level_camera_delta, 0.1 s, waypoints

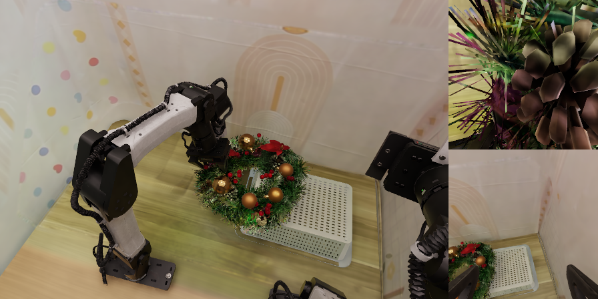R 287 311 221, 40 46 79, 89 1 -46, 94. L -26 634 414, 22 97 -12, 94 -24 -25, 56. Camera 801, 0 80 60, 100 0 0

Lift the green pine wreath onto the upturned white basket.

R500500499500500500501 L561494495503500501485
